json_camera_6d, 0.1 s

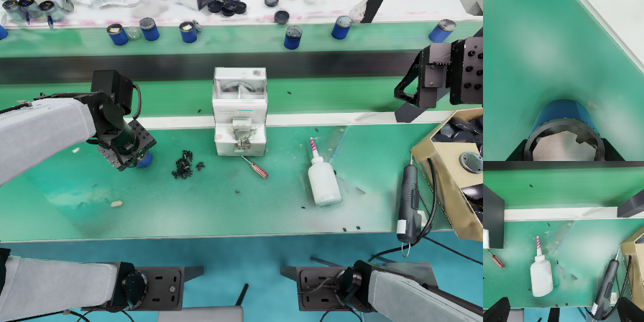R 272 -98 310, -1 -8 100, 100 1 1, 95. L -270 -20 574, -18 23 96, 69 -67 29, 58. Camera 558, 0 -40 -92
{"right": {"position": [0.272, -0.098, 0.310], "rotation": [0.007, -0.997, -0.076, 1.000, 0.006, 0.006], "gripper": 0.095}, "left": {"position": [-0.270, -0.020, 0.574], "rotation": [-0.704, -0.709, 0.035, 0.687, -0.667, 0.288], "gripper": 0.058}}

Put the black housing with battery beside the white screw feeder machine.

{"right": {"position": [0.271, -0.098, 0.310], "rotation": [0.007, -0.997, -0.076, 1.000, 0.006, 0.007], "gripper": 0.095}, "left": {"position": [-0.261, -0.047, 0.550], "rotation": [-0.672, -0.739, 0.059, 0.721, -0.633, 0.282], "gripper": 0.051}}
